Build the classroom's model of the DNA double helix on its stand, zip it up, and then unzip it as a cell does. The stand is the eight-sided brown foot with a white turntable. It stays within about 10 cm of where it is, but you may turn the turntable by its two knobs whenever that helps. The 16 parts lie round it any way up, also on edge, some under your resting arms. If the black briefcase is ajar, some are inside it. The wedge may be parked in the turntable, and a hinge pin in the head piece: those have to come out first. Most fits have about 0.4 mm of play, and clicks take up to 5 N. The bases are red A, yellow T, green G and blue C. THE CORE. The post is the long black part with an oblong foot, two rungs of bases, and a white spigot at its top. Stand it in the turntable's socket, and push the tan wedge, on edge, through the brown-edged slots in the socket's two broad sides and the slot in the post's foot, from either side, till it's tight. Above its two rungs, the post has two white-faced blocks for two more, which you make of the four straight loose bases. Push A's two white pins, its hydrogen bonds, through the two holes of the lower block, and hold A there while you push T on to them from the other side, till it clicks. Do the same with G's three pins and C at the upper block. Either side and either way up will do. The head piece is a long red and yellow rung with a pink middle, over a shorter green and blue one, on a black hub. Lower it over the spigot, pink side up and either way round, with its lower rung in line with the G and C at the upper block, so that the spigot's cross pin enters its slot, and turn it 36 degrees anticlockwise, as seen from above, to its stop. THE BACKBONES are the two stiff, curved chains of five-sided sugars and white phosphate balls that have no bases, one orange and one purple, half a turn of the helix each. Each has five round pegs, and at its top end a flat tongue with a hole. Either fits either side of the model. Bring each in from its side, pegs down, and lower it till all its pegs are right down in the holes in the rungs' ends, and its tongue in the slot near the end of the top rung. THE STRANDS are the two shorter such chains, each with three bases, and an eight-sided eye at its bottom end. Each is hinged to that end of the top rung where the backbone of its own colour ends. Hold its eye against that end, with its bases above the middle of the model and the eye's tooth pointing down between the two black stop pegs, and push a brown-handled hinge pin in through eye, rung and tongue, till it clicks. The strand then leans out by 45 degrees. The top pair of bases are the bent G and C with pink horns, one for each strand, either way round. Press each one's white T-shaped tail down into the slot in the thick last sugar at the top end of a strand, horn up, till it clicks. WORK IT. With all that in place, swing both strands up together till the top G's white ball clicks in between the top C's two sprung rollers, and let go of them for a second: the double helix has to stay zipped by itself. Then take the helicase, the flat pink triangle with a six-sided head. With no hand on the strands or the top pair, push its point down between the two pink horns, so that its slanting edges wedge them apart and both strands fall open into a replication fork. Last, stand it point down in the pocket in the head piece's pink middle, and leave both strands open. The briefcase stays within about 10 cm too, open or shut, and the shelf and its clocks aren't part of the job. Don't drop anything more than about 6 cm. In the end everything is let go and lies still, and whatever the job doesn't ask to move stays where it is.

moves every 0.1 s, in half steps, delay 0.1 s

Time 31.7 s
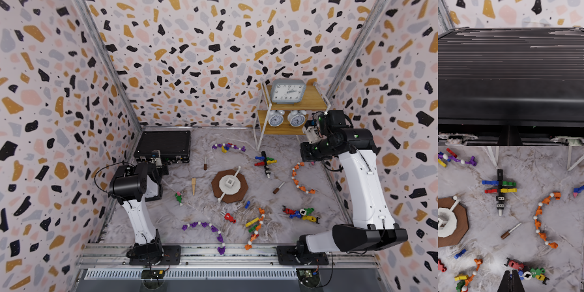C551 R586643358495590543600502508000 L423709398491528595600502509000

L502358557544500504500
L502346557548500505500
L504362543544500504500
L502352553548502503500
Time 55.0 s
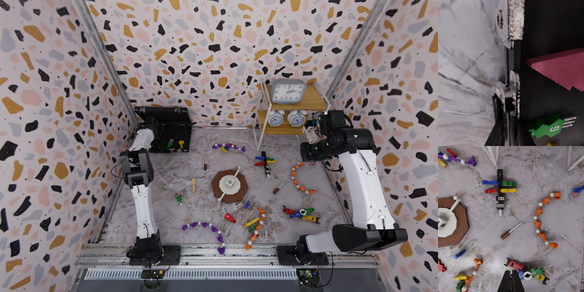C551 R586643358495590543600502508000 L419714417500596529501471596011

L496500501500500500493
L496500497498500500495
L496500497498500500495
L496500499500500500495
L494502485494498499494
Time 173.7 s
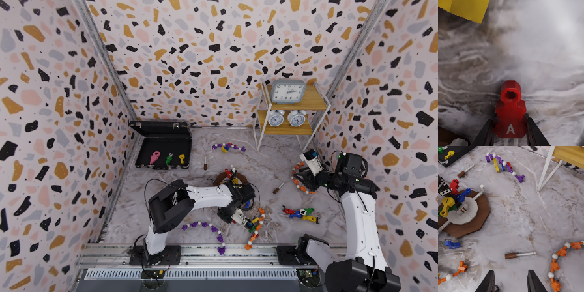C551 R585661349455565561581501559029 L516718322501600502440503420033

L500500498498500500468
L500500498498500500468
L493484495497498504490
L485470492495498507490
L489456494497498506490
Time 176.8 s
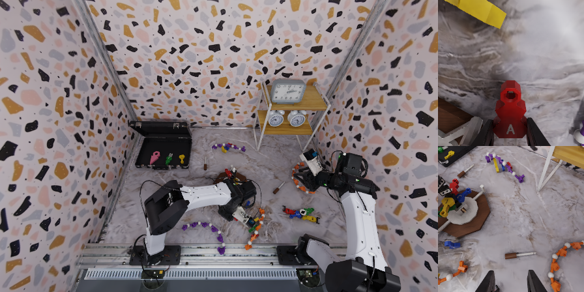C551 R585661349455565561581501559029 L518712323504600504440506420033

L489546494495498507490
L487548494495500507490
L489542494495500507490
L489534494497500506490
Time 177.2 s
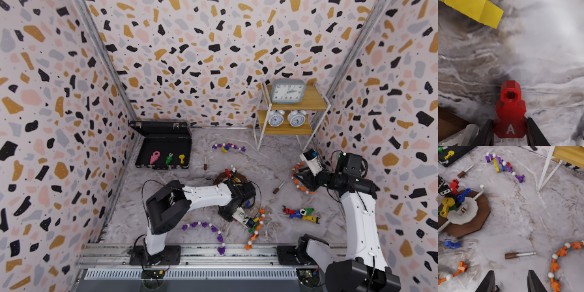C551 R585661349455565561581501559029 L517714323503600503440505420033

L492530497
L490528497
L490526497497498506490
L491526495497498506490
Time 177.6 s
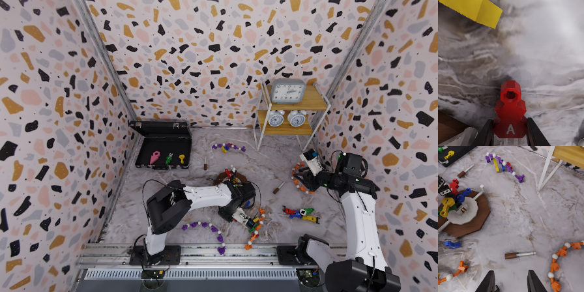C551 R585661349455565561581501559029 L517715323503600503440505420033

L490524497497500506490
L494516497
L498506500
hold
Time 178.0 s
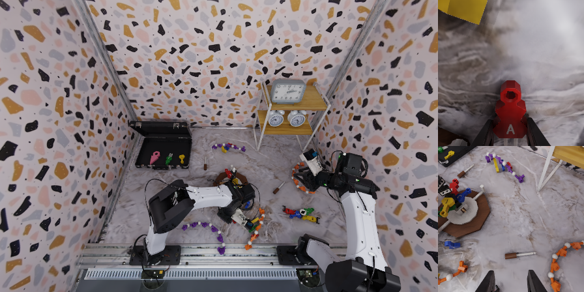C551 R585661349455565561581501559029 L516718322501600502439502420033

hold
L500502500500500500516
L500502500500500500516
L500502500500500500514
hold
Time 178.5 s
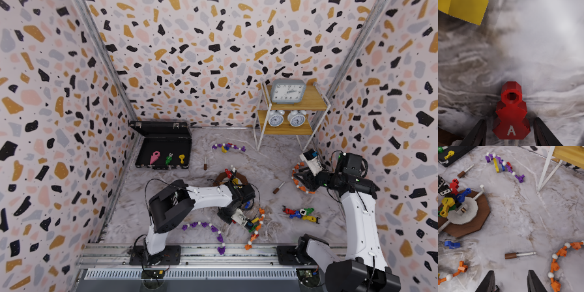C551 R585661349455565561581501559029 L516718322501600502440503420047

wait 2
L498482500503500496500
L498466500505500493500
L500454500506500489500
L504442503508500485500
L506440503509500483500
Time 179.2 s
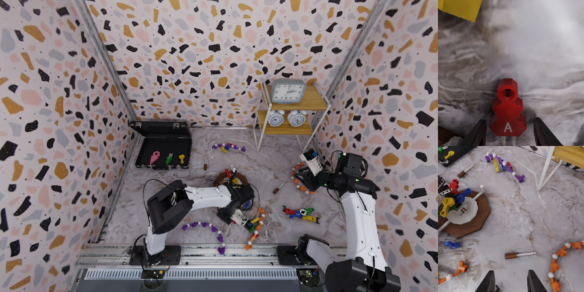C551 R585661349455565561581501559029 L516716322503600503440504420047

L502446500508500485500
L492452497505500491500
L489452494503500492500
L489464494497500504500
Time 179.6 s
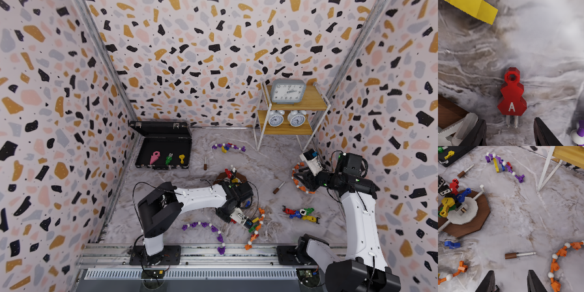C551 R585661349455565561581501559029 L516710322509599506440510421047

L491474495494498513500
L498480500492498515500
L505488505492498515500
L498494500494500511500
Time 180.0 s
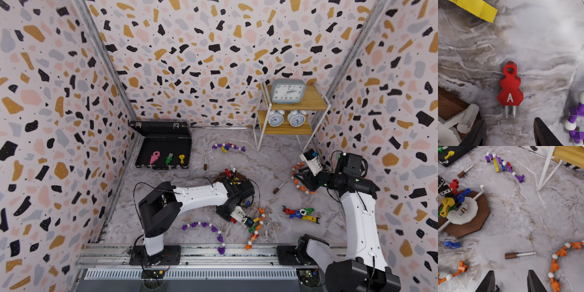C551 R585661349455565561581501559029 L516708322503600503440504420047

L496492499497500508500
L494488499
L500488500
L502488502
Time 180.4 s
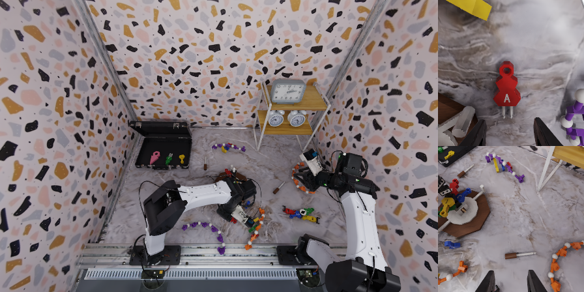C551 R585661349455565561581501559029 L515708321500600501440501420047

L504488503
L504490503
L502492502
L500496500
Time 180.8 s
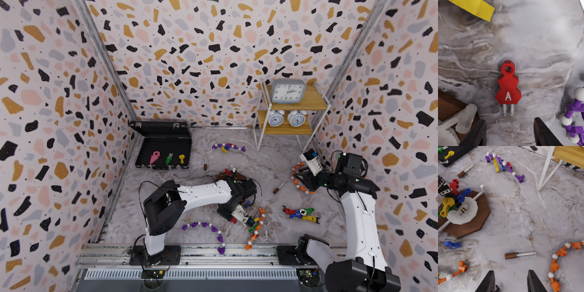C551 R585661349455565561581501559029 L515707322500600501440501420047

hold
hold
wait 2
L509516505503502494500
L517530509503502492500
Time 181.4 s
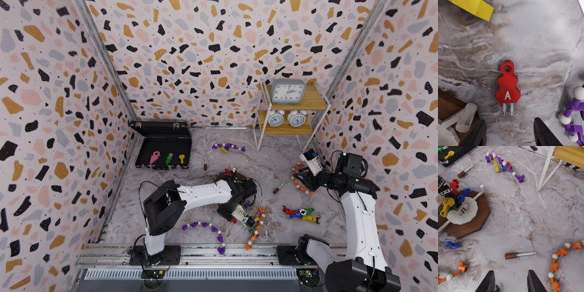C551 R585661349455565561581501559029 L516707322500600502440501420047

L521538509503504490500
L511544506501504494500
L504544501
L500540498498504500500
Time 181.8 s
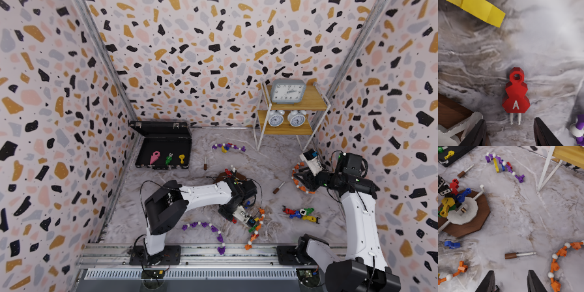C551 R585661349455565561581501559029 L517710323503600503440504420047

L498536498
L498532498498504502500
L495532495497504504500
L493532495497504504500
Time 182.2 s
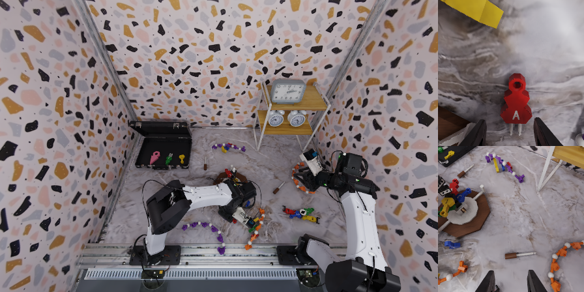C551 R585661349455565561581501559029 L518714323503600503440504420047

L493530493497504504500
L493526493497504504500
L495520495
L494518497
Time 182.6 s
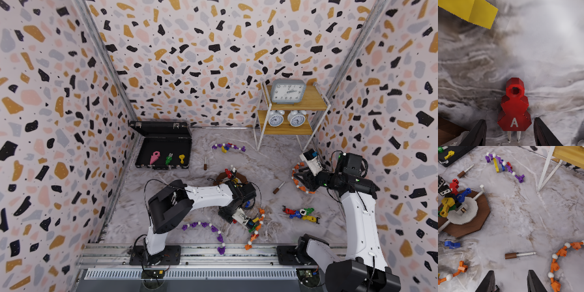C551 R585661349455565561581501559029 L517716322502600503439503421047

L494516497
L494516497
L494516497
L494514497
L496508497
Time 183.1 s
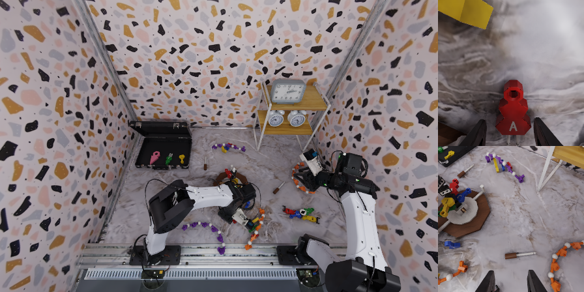C551 R585661349455565561581501559029 L517717322501600502439502421047

hold
hold
hold
hold
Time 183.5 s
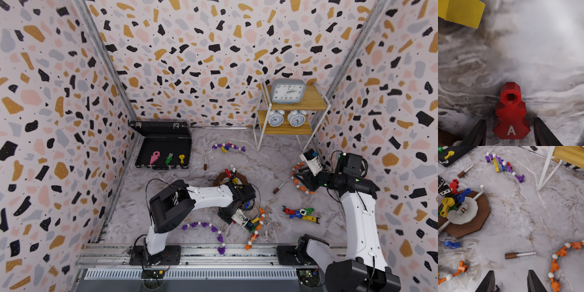C551 R585661349455565561581501559029 L517718322501600502438502422047

hold
L500500500500500500460
L500500500500500500460
L500500500500500500468
L500500500500500500468
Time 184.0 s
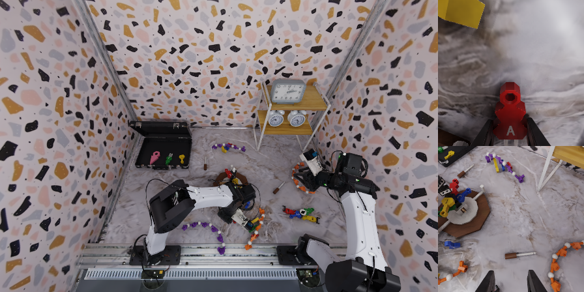C551 R585661349455565561581501559029 L517718322501600502438502422033

L500500500500500500468
L493484495498500502490
L485470492495500505490
L489456494497500504490
L496442497
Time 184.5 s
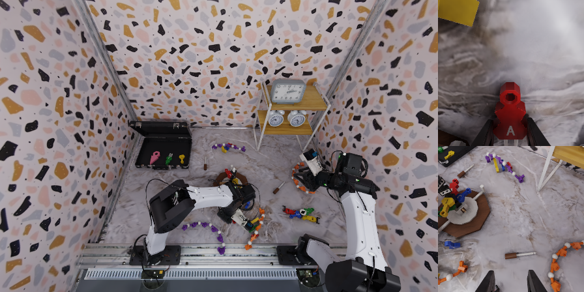C551 R585661349455565561581501559029 L515717321498600500438499422033

L510430503503500494490
L515424506503500490490
L510436503503500490490
L506454503503500494490
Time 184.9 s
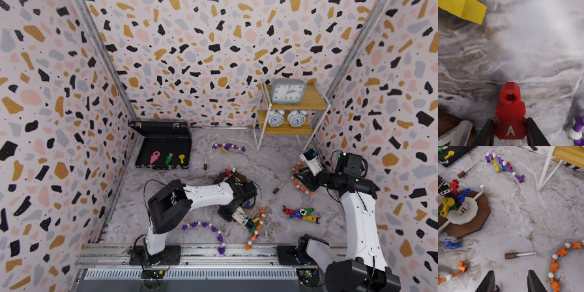C551 R585661349455565561581501559029 L516711322499600501438501422033

L502468500
L502474500
L506474503
L508474503503500494490
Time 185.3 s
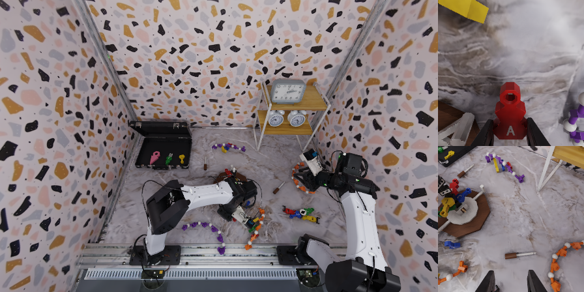C551 R585661349455565561581501559029 L516710322498600501438500422033

L508476503503500494490
L504480503
L502490500
hold
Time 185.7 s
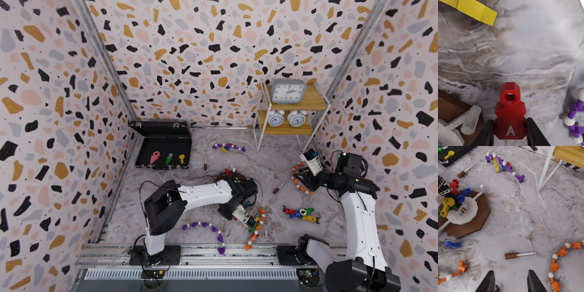C551 R585661349455565561581501559029 L517706322501600502438502422033

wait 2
L508514503501500496490
L515524508503500492490
L513536506503500494490
L506546503
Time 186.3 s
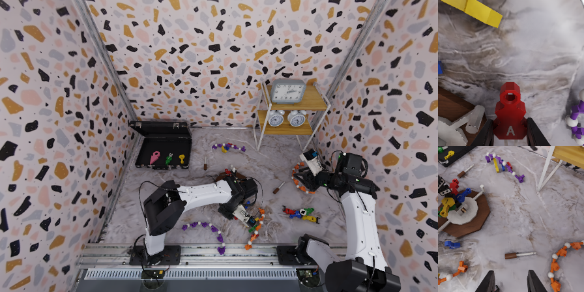C551 R585661349455565561581501559029 L518707323503600503438504422033

L498550500498500502490
L496550497
L494550497
L495544495497500506490
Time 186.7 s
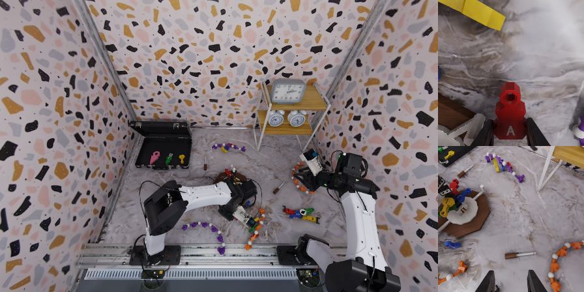C551 R585661349455565561581501559029 L518711323505600504438506422033

L493542495495500505490
L493542495495500505490
L491546495495500505490
L489548492495500507490
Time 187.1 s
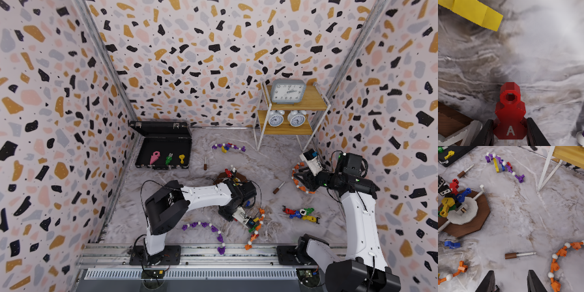C551 R585661349455565561581501559029 L518713323504600504438506422033

L491542493495500507490
L493536495497500506490
L493530495
L493528495
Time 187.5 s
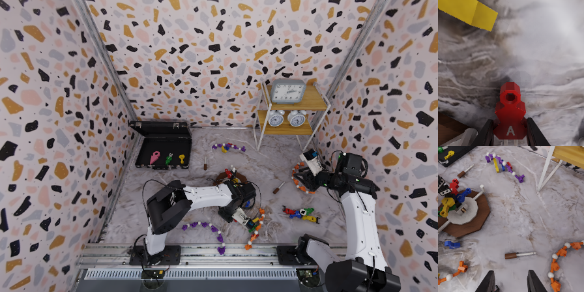C551 R585661349455565561581501559029 L518715323503600503438505422033

L490528497497500506490
L492526497497500506490
L492524497497500506490
L494516497
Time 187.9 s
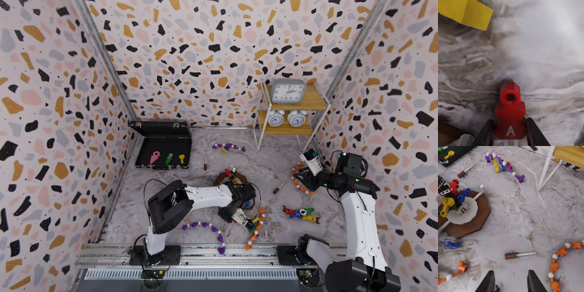C551 R585661349455565561581501559029 L517717322502600503438503422033

L498506500
hold
hold
R490498499482516526500 L491488495497500504490
R478496497464532551500 L481472489495500507490
